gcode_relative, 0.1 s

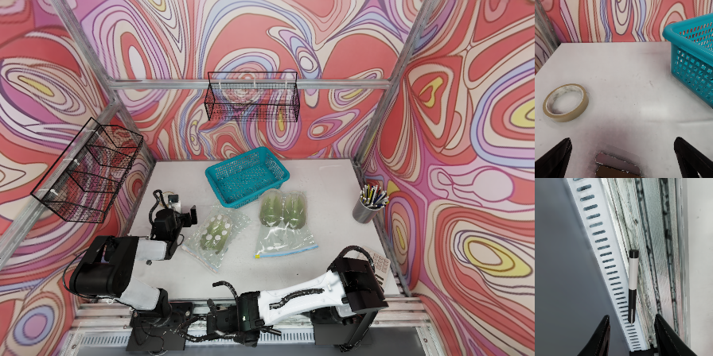R -43 -1 98, 2 6 -100, 97 -23 0, 38. L 380 303 87, 91 7 -40, 6 -100 -4, 90. Camera -124 -55 897, 64 -1 -77, -2 -100 0

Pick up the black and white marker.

T1 G91 G1 X1.7 Y1.2 Z-9.1 A-0.2 B0.0 C-0.1 S36.7
